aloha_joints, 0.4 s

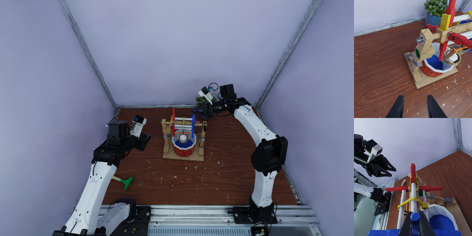R joints 16 116 113 -42 -72 -13, 410 -21 319, -5 97 -24, 87 -7 -49, 10. L joints -6 60 63 -45 19 9, 290 219 277, 67 -41 -62, -44 -89 11, 34. Camera -104 50 895, 64 3 -77, 1 -100 -3
[-0.111, 1.043, 1.108, -0.792, 0.337, 0.154, 0.36, 0.275, 2.031, 1.981, -0.726, -1.251, -0.218, 0.11]

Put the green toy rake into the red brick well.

[-0.123, 1.006, 1.073, -0.749, 0.267, 0.067, 0.36, 0.270, 2.032, 1.977, -0.724, -1.254, -0.199, 0.00]
